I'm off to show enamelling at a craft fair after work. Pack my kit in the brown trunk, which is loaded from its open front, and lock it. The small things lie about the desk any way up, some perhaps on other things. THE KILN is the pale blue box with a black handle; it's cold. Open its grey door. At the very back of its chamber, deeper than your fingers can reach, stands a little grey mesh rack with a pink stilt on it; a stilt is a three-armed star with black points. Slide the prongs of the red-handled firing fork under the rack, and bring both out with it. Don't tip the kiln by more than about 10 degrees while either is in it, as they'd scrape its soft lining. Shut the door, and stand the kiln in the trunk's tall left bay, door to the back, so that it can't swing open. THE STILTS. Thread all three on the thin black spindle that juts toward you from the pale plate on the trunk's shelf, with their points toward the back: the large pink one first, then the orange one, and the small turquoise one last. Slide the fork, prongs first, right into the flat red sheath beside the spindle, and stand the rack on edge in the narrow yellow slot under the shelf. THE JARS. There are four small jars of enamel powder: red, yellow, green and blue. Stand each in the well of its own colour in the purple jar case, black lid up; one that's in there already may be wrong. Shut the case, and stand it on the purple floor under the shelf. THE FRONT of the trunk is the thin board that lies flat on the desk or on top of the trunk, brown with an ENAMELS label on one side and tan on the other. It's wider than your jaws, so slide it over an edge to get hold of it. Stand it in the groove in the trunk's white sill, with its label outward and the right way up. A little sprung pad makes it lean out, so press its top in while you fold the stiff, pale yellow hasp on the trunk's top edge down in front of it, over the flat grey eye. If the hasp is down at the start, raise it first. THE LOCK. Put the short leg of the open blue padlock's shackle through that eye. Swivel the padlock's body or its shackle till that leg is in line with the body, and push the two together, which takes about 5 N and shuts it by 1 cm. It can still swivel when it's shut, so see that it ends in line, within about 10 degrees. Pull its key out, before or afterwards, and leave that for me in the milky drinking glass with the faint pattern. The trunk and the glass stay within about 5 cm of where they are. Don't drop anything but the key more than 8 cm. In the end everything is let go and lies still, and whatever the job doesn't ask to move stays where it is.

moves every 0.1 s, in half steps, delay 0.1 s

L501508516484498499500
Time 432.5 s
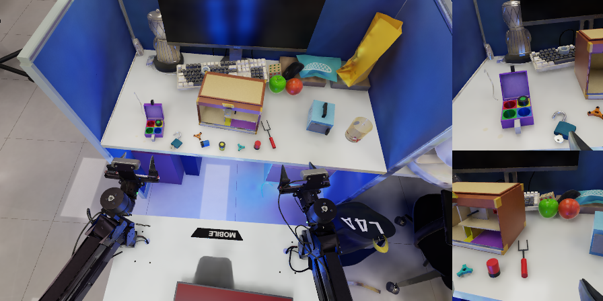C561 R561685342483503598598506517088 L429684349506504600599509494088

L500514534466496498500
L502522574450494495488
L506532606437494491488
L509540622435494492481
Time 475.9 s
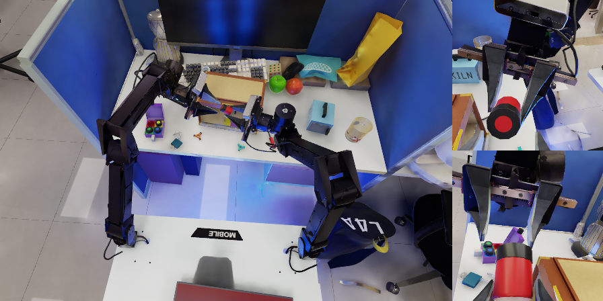C561 R504668383406499535534476591026 L500663384595522477476502403039

L518506507
L504506508
L500506508
L498506506500496502495
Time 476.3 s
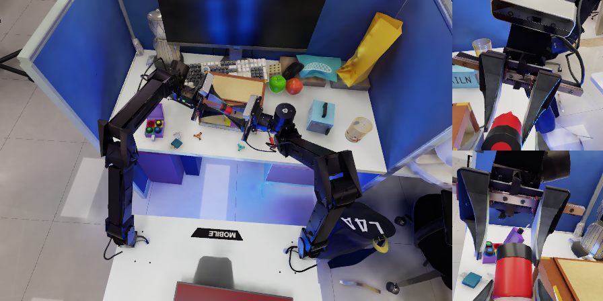C561 R504668383406499535534475591026 L502664384595521477477502403039

L498506506502496502495
L498504508
L498502508
L498502506
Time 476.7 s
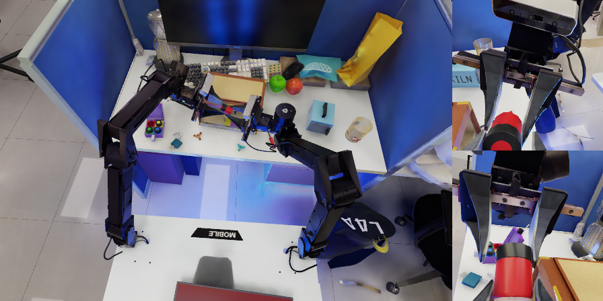C561 R504668383406499535534475591026 L502664384595522479478502403035

L498504504
L500504502500500502481
L500502500500500502481
L500504500498500500490
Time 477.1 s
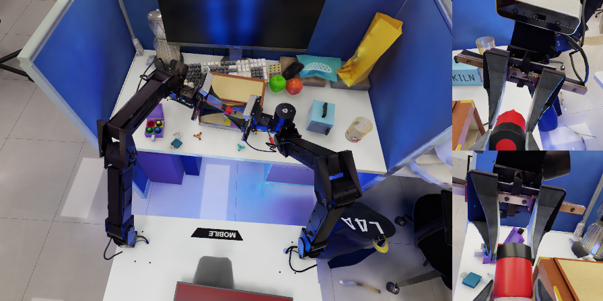C561 R504668383406499535534475591026 L502664385595523479478503402026

L500504500498500500490
L500504500498500500490
hold
hold
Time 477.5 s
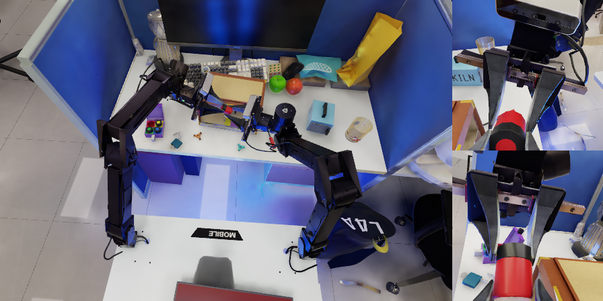C561 R504668383406499535534476591026 L502664385595522479478502402026

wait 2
R500500500502500500514
R500500500502500500513
R500500500500500500509
hold
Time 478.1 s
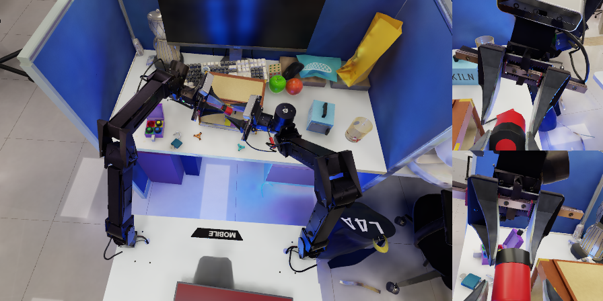C561 R504668383406498535534475591038 L502665385595523479478501402026

R500504500
hold
R514504495
R526502491
R539500484
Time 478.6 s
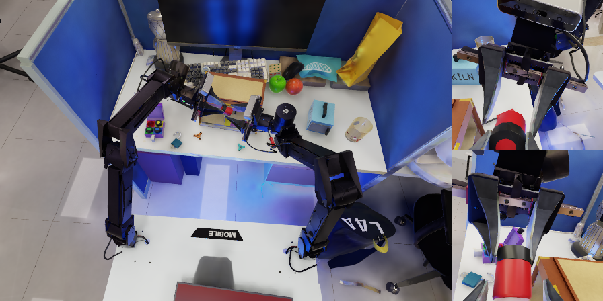C561 R506668383406499535534476591038 L502665385595523479478501402026

R547500479
R529498486
R510498493
R500498496
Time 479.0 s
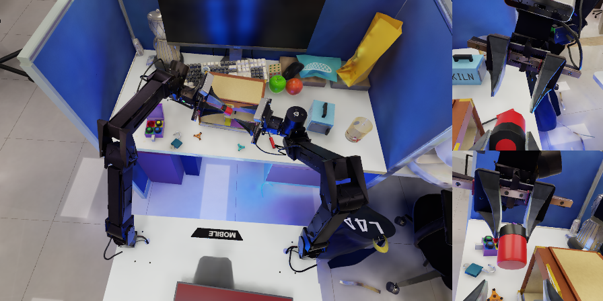C561 R512668381407499536535475590038 L502664385595523479478501402026

R500500496
R498500496
R498500496
hold
hold
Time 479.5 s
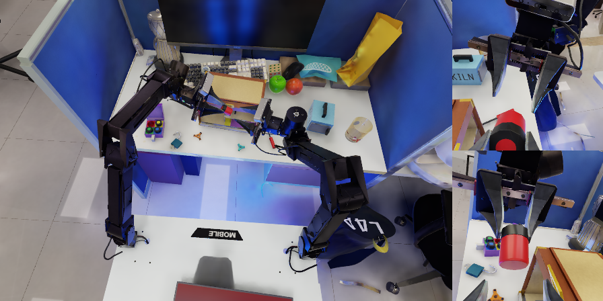C561 R512668381406499535534475591038 L502664385595523479478502402026

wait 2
R521502489494516500500 L484510505495488512490
R543506480488530501500 L467520512489474523490
R584512463480552501500 L421540528484456539490
R617522450474568499500 L386558542481444547490
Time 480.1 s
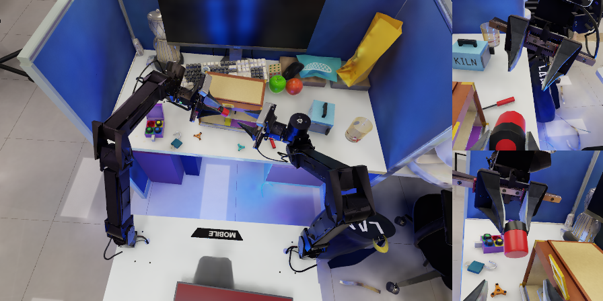C561 R519669375413501550549481585038 L496668386594534490492494401026

R633526443472570500500 L366574547477442549490
R635530441470568500500 L366578543477444549490
R637538436468566502500 L366578537477448547490
R637540434468566502500 L364576538478450545490
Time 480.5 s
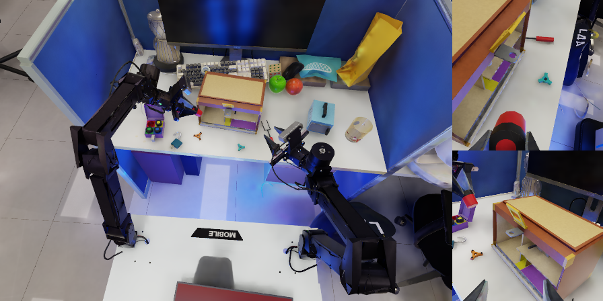C561 R545671361443511582581492558038 L469681395577562516532484407026

R637544432464570502500 L364576538478450545490
R636544430462572502500 L364578536477448547490
R601540448466560502500 L362582536475446547490
R564532466472546504500 L360580538475444549490
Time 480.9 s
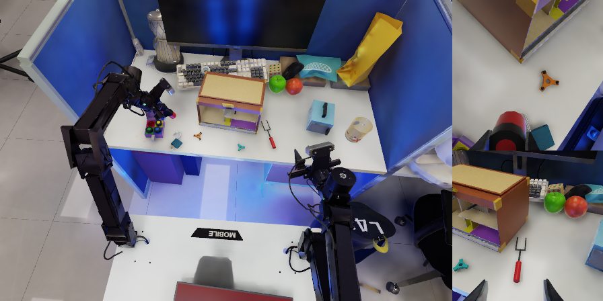C561 R568676349483527595598500518038 L443695402549583526565486425026

R531516484484526501500 L376570533477442549490
R514508495494512500500 L393562524477442551490
R506502500 L441546511484464533490
L474536501493484514490
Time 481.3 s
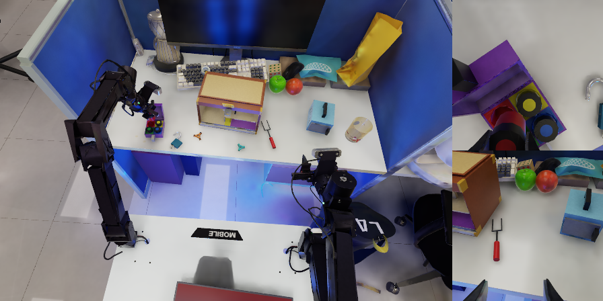C561 R572678347492532594600501508038 L424706407514596525587500451026

L494530498498494504490
L496530502
L496522504
L496518504
